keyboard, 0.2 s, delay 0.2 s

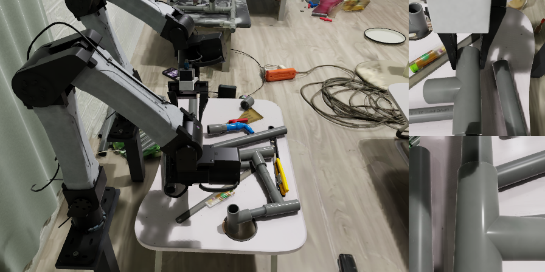R -33 581 586, -1 68 73, 100 1 0, 33. L -41 511 691, 0 64 -77, -100 2 1, 55. Camera 653, 0 64 77, 100 0 0

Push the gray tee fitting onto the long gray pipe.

R> d18 r2 s3 i1 x33 L> a13 f5 s8 i5 q1
